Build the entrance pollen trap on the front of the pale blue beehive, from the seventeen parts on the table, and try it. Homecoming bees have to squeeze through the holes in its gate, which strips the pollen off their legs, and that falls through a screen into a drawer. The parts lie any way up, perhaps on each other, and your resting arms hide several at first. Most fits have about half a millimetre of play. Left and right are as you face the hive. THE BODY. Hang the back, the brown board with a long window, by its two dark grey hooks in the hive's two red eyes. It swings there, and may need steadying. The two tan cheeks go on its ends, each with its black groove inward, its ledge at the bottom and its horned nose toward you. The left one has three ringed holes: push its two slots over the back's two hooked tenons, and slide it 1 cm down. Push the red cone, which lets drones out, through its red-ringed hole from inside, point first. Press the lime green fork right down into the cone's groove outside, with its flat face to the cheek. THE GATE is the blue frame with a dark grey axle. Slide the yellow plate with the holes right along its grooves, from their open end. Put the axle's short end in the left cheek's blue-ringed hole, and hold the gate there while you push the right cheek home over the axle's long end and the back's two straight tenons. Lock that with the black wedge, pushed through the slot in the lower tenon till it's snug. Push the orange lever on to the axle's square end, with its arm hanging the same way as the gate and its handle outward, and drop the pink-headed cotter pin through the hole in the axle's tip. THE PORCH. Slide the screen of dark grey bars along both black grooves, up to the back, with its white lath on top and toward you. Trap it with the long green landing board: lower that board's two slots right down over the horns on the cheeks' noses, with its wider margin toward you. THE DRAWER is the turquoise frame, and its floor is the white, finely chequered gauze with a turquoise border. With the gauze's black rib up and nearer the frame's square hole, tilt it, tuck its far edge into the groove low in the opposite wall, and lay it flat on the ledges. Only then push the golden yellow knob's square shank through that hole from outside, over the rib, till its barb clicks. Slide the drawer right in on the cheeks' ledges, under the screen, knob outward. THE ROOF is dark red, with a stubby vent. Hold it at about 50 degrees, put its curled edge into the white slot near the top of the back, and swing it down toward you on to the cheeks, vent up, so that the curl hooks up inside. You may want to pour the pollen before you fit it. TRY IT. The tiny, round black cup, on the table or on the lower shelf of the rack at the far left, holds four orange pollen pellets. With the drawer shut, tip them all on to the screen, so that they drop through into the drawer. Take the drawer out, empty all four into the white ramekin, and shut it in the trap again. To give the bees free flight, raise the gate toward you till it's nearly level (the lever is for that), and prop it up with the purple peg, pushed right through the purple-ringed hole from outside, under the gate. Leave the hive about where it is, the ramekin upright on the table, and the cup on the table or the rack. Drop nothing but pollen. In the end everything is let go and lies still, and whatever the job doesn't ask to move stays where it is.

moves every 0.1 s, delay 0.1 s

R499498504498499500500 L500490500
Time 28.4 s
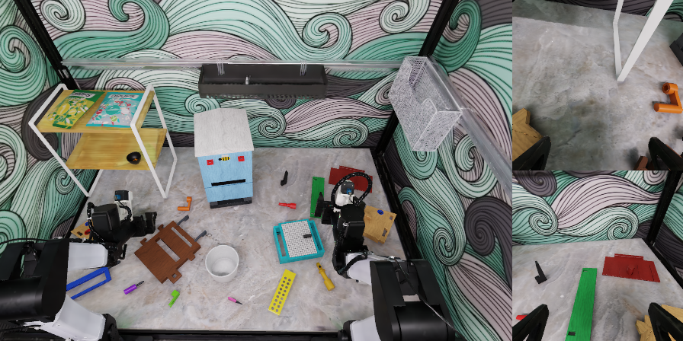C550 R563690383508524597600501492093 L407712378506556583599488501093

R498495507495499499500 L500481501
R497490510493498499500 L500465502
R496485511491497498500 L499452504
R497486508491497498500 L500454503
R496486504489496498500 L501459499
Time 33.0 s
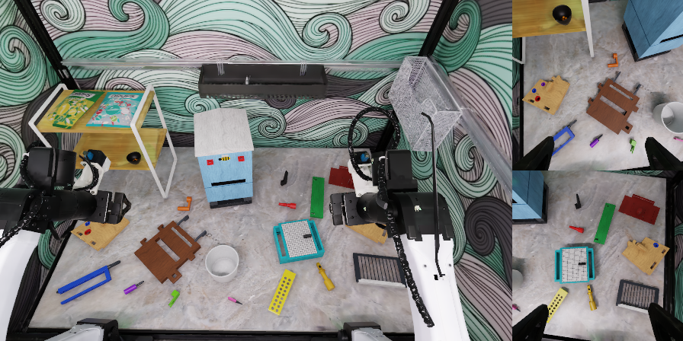C550 R557650346491581558599501514093 L417651348509582556599498488086

L514537525486481488500
L514541525485479488500
L509531517489483491500
L509527513491482492500
L510531513490480492500
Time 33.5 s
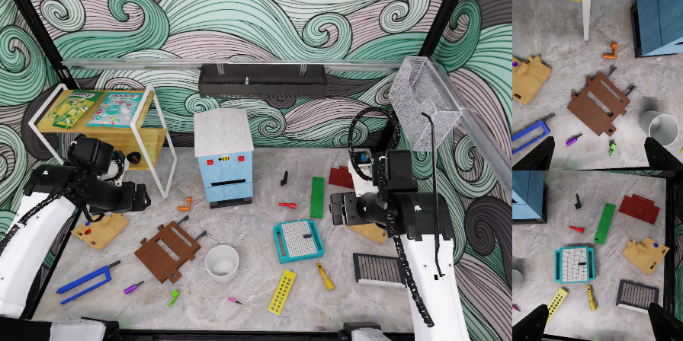C550 R557650346491581558599501514093 L422664356510590542599486507085

L509529510491483494500
L510536510488482494500
L511538509488480495500
L509532507490483496500
L510537505488482496500
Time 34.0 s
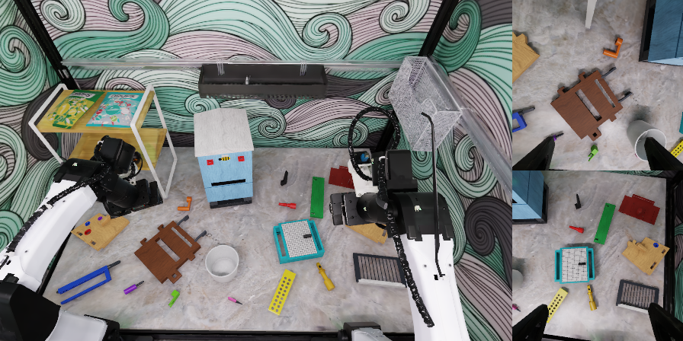C550 R557650346491581558599501514093 L428676361509595531595482527085

L510539504487480497500
L508534502489482498500
L509540499487481499500
L509541497487479500500
L507535497489482500500
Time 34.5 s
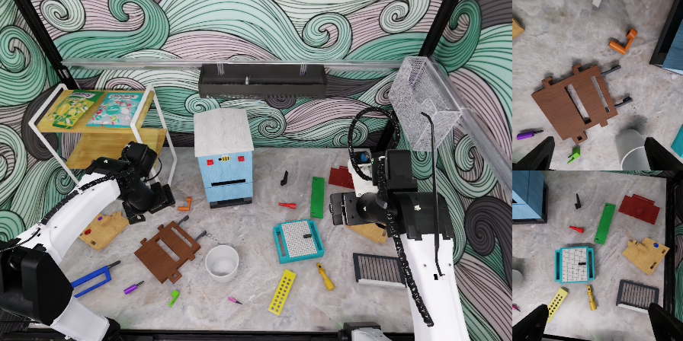C550 R557650346491581557599501514093 L433687364507598521587484546085

L507540494487481501500
L506540492487480502500
L505537491488481502500
L504537488488483503500
L501532488490484503500
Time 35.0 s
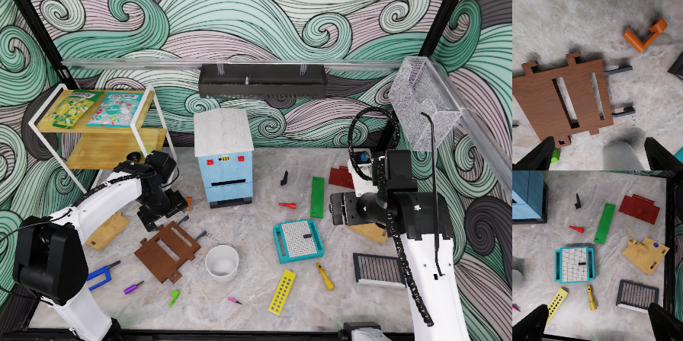C550 R557650346491581557599501514093 L437700364504599510577490563085

L500529488490486504500
L499527488491487504500
L498521488492490504500
L496519487493492503500
L495518487493494503500
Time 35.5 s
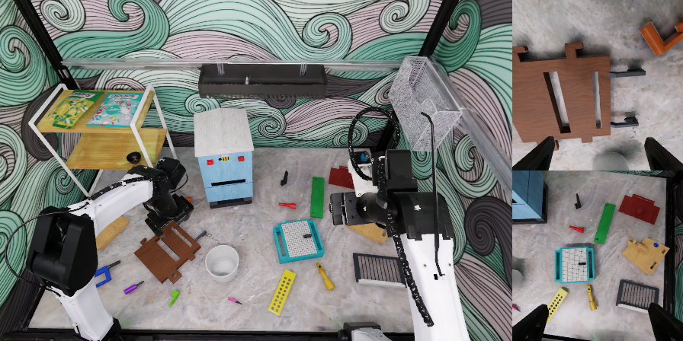C550 R557650346491581557599501514093 L439706364502600506570494572085

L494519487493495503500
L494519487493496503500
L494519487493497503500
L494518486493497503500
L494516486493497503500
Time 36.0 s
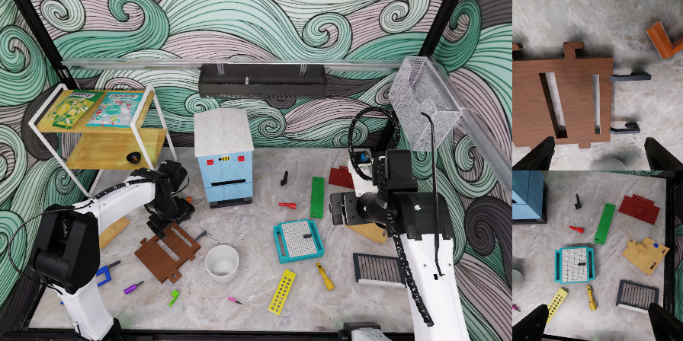C550 R557650346491581558599501514093 L439710364502600506568494573085

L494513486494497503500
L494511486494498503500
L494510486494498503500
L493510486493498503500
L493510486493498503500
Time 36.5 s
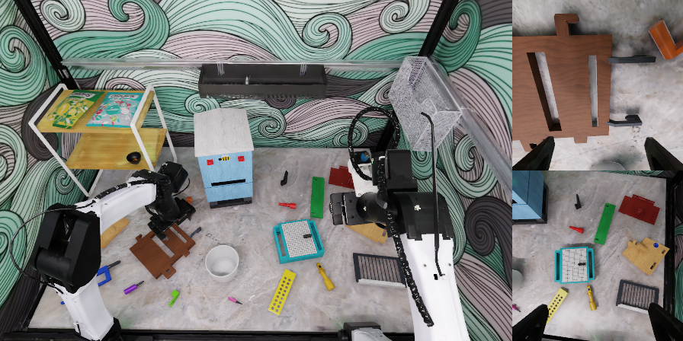C550 R557650346491581558599501514093 L439711364502600505567495574085

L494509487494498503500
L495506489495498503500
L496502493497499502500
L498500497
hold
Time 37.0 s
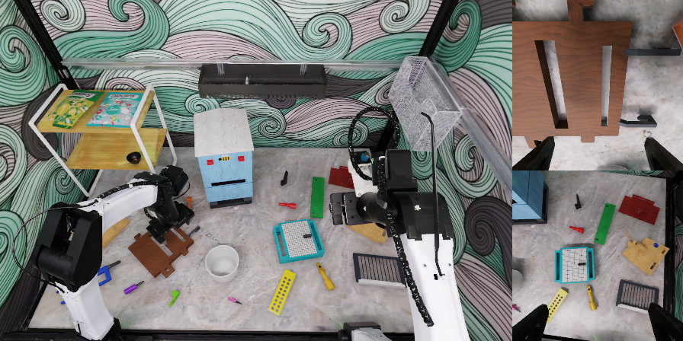C550 R557650346491581558599501514093 L438713361499600501566500575085

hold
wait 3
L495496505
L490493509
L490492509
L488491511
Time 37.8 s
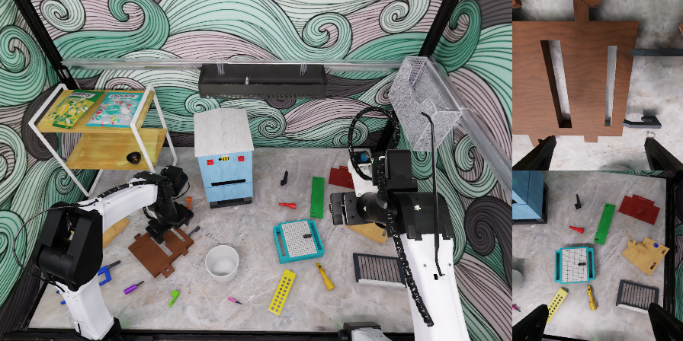C550 R557650346491581558599501514093 L436712362499600500566501575085

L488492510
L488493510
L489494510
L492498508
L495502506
